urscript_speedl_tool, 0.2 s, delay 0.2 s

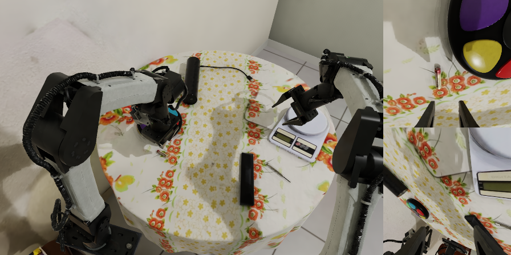R 282 597 527, -54 82 21, 50 50 -71, 60. L -84 650 457, 3 100 3, 57 -4 82, 31. Camera 712, 0 78 62, 100 0 0

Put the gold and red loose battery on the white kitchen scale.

speedl(in_tool([-0.084, 0.005, 0.046, -0.04, -0.23, 0.29]), a=5) # right
rq_move(89) # right
speedl(in_tool([0.000, 0.000, 0.000, 0.00, 0.00, 0.00]), a=5) # left
rq_move(172) # left
